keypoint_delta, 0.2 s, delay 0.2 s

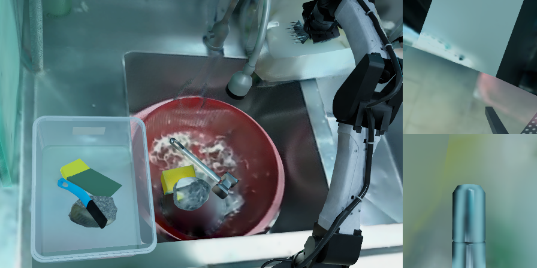R 540 769 768, 34 85 41, 37 28 -89, 19. L -344 553 34, -19 90 39, 87 -3 49, 92. Camera 1175, 26 85 46, 96 -29 0

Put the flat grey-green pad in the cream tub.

R495455489508494500495485535 L500500500
